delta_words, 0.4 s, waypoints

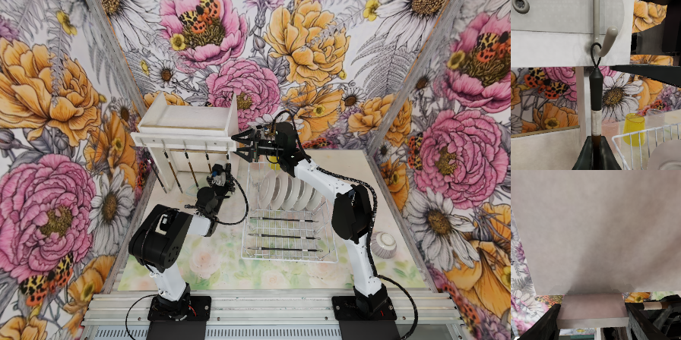R -71 544 588, -99 1 15, 0 100 -1, 60. L -103 640 568, 28 -19 94, 96 1 -28, 6. Camera 873, 0 76 65, 100 0 0

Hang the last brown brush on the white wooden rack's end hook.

R tipaway 0 close 9 L right 1 down 2 tipaway 0 close 6
